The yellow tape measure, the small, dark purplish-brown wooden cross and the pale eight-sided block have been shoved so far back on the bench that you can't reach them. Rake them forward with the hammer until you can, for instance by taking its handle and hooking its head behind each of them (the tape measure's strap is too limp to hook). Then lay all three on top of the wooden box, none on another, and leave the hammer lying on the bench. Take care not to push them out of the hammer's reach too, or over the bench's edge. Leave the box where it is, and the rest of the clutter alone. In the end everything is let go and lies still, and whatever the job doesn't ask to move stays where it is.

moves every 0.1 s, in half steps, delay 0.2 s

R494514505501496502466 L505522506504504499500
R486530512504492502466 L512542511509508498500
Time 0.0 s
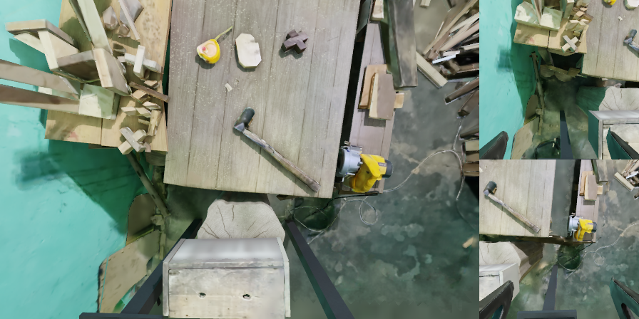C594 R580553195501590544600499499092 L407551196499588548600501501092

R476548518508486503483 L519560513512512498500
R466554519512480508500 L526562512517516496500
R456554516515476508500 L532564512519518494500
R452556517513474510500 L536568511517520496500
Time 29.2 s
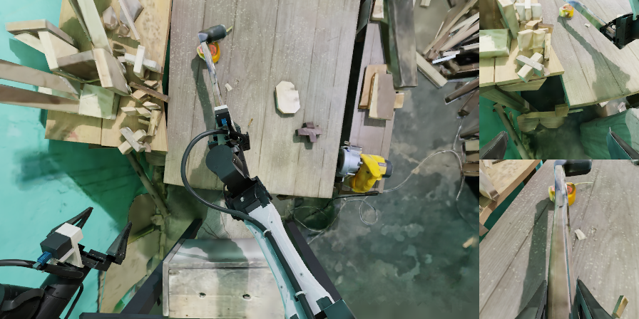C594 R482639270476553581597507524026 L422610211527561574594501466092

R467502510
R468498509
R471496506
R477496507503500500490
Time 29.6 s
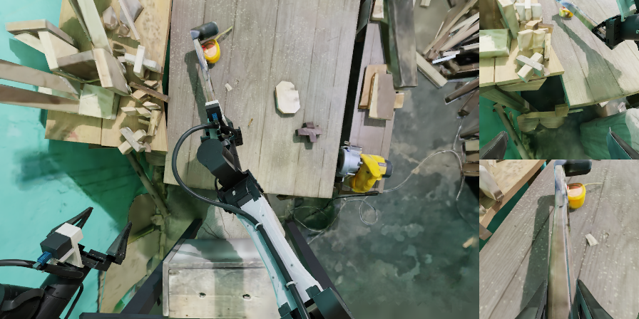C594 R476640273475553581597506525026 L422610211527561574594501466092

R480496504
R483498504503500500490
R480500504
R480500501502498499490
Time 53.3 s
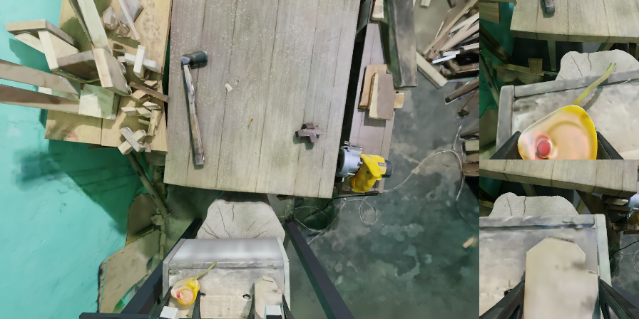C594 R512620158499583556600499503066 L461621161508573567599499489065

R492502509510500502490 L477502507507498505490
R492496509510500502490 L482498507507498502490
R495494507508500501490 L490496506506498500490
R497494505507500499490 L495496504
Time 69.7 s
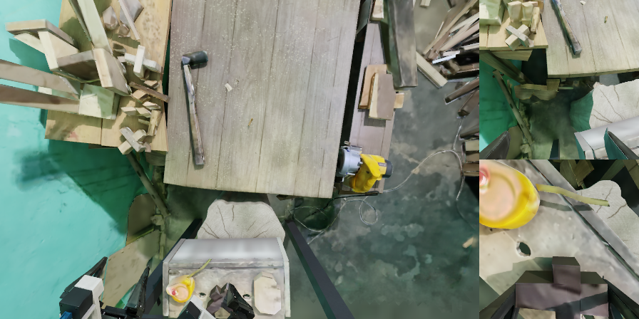C594 R483619157474594520565502576074 L437600189513574566598501479087

R500510503507502499490
R498504504506502500490
R498498504506502500490
R497496503506502500490
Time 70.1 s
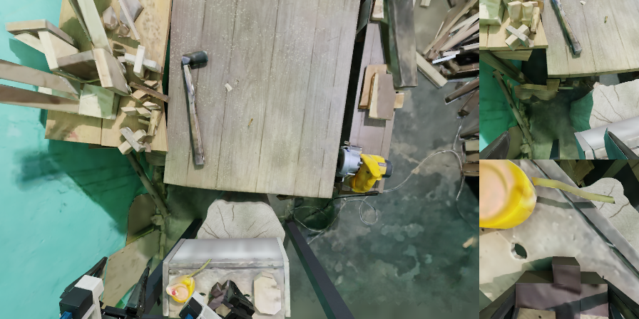C594 R484622157474594520565502576074 L437600189513574566598501479087

R497494503506502500490
R497494503506502500490
R497494503506502500490
R497496503
R497496503
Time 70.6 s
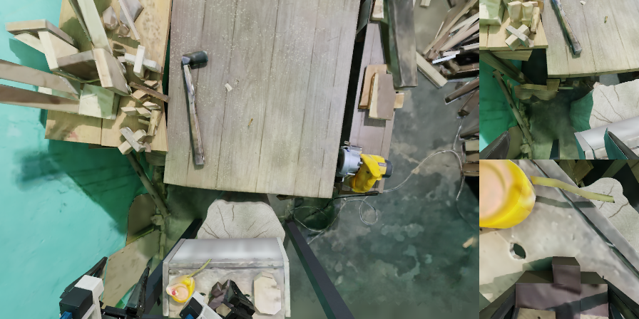C594 R484622157474594521566501576074 L437600189513574566598501479087

R498496501
hold
hold
hold
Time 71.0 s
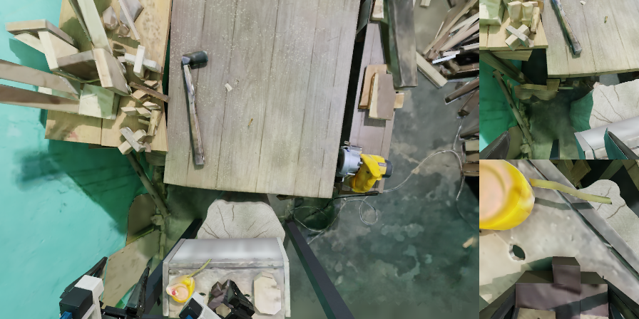C594 R483622158475594523566500575074 L437600189513574566598501479087

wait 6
R497498500500500500519
R498498501500500500519
R498498501500500500516
hold
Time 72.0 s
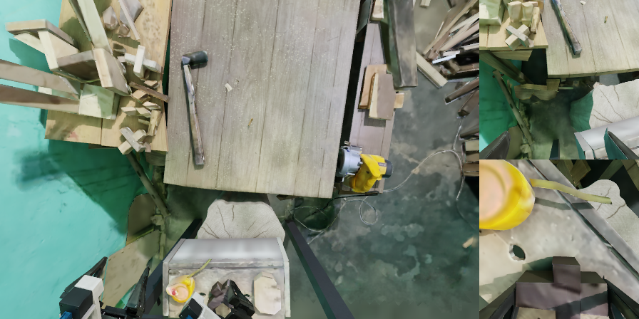C594 R483622158475594523566500575083 L437600189513574566598501479087

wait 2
R498476501
R498456501
R493430504
R487410506503500510500
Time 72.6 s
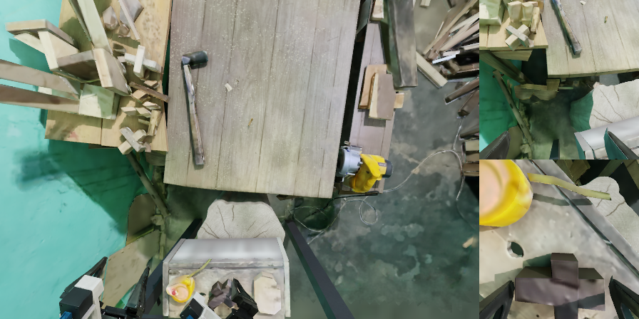C594 R485621157477595522566498575091 L437600189513574566598501479087

R501406507503500510500
R518410506503500510500
R536420506502500509500
R545424506501500507500
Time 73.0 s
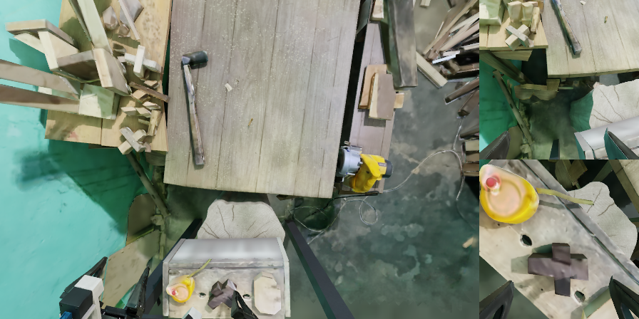C594 R486610157477595522566498575091 L437600189513574566598501479087

R547432509502500506500
R543440508502498506500
R524460506500498506500
R510476505
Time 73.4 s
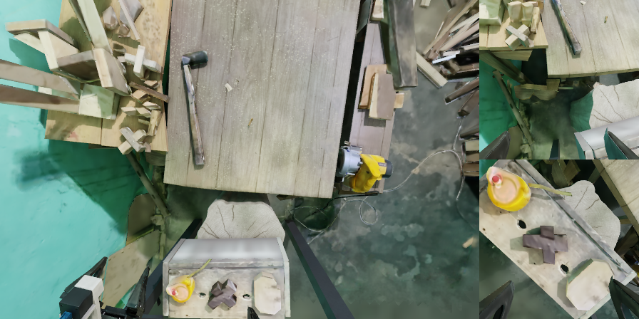C594 R494599157477594523567498574091 L437600189513574566598501479087

R500490503
R498492501
R498492501
R498490501
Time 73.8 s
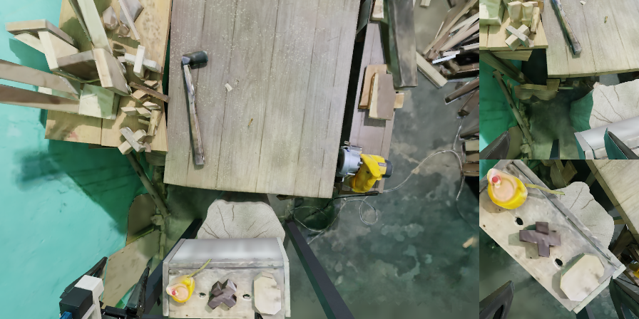C594 R497596157476594524567498574091 L437600189513574566598501479087

R497492500
R497492500
R497494500
R498496501
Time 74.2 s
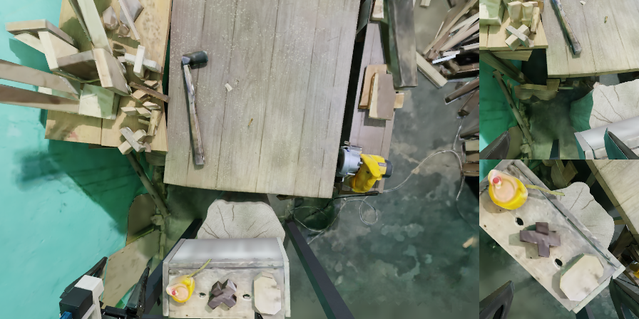C594 R497596158475594523567499575091 L437600189513574566598501479087

hold
hold
hold
hold
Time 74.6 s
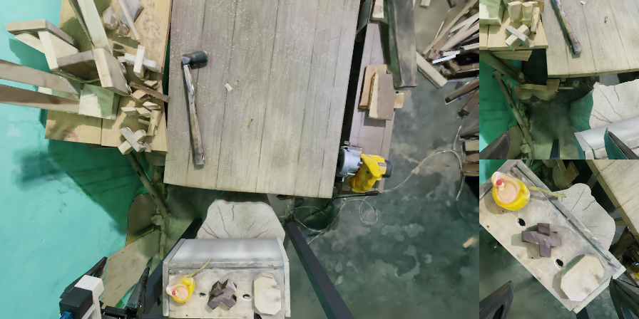C594 R496595158474594523566500575091 L437600189513574566598501479087

hold
hold
hold
hold
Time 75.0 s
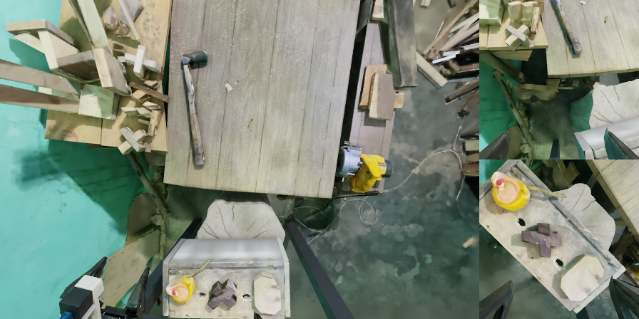C594 R496595158474594523566500575091 L437600189513574566598501479087

hold
hold
hold
hold
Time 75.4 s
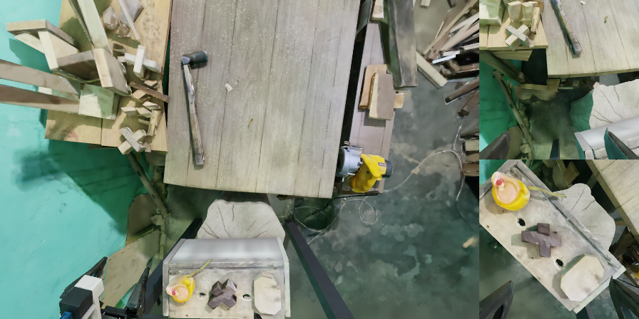C594 R496595158474594523566500575091 L437600189513574566598501479087

hold
hold
hold
hold
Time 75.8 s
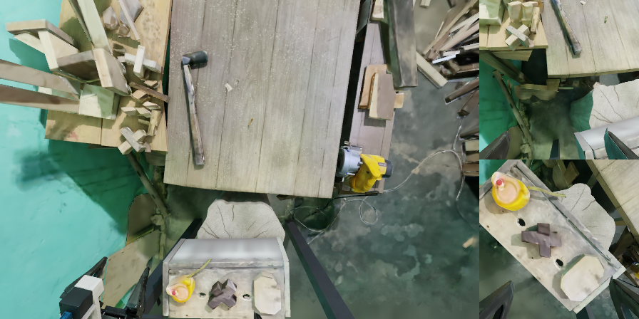C594 R496595158474594523566500575091 L437600189513574566598501479087

done
